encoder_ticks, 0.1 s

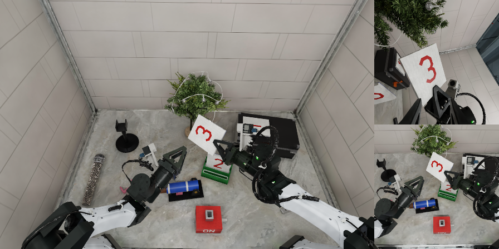R joints 31 70 39 26 -15 38, 328 -59 284, 70 71 -10, -51 59 63, 9. L joints -40 74 20 67 -3 -81, 291 62 279, 77 -60 21, -26 1 97, 38. Camera -129 54 922, 65 -1 -76, 0 -100 1
2401,2839,2489,2342,1878,2483,9,1590,2895,2276,2806,2008,1131,38

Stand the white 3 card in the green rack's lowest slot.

2458,2874,2420,2575,2000,2713,0,1590,2895,2279,2804,2008,1134,39
